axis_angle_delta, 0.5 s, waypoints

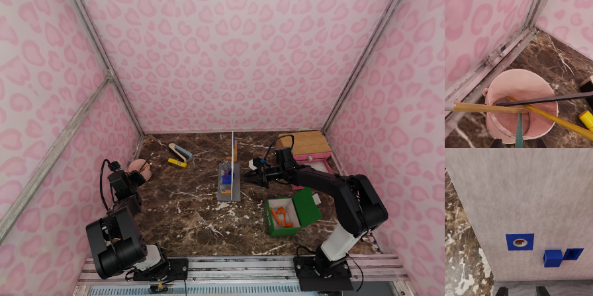R 316 -41 144, 5 93 -36, 100 -6 -2, 22. L 357 472 132, 84 30 -45, 46 -83 31, 26. Camera -114 59 873, 64 1 -77, -1 -100 -2

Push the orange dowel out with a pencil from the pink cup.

right position: 0.2 1.0 -0.1; rotation: -0.35 0.50 -0.79 0.5; gripper: 2.2
left position: 0.0 0.0 0.0; rotation: 0.66 0.28 -0.70 0.1; gripper: 0.0
